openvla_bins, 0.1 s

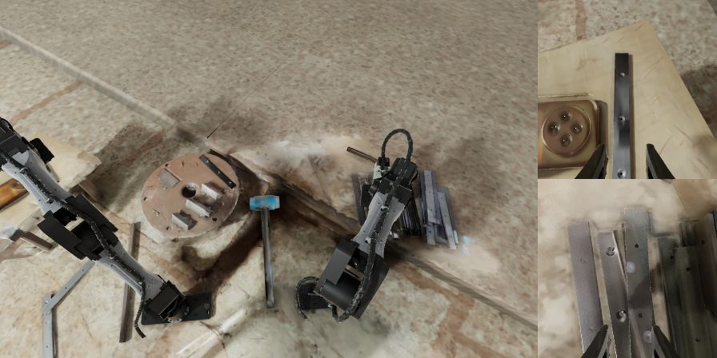R 320 57 913, 13 6 99, 98 12 -14, 34. L -680 -59 867, -47 -2 89, 72 -59 37, 32. Camera 940, -2 -55 -84

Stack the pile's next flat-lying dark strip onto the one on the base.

130 130 129 128 129 129 93 128 128 128 128 128 128 87
